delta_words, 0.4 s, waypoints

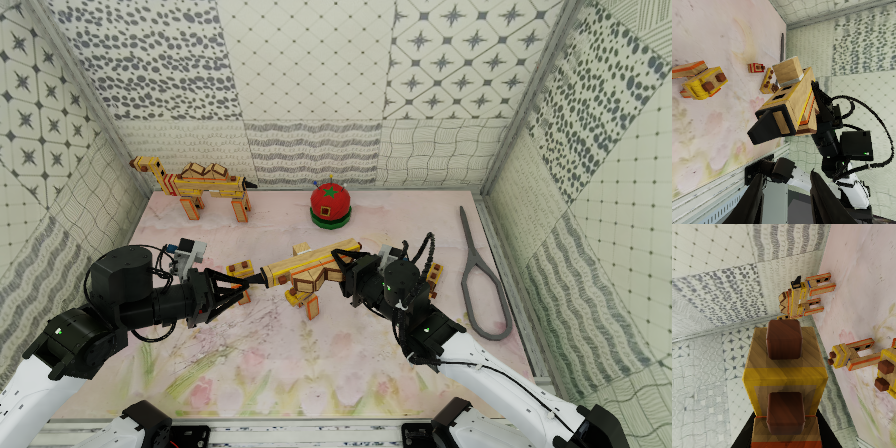R 0 601 396, -67 16 73, -2 97 -23, 31. L -174 557 302, 81 40 42, 43 -90 3, 34. Camera 869, 0 77 63, 100 0 0

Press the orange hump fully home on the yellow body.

R right 6 near 13 tipnear 9 tipright 19 close 31 L right 9 down 14 near 2 tipaway 6 tipleft 21 open 7
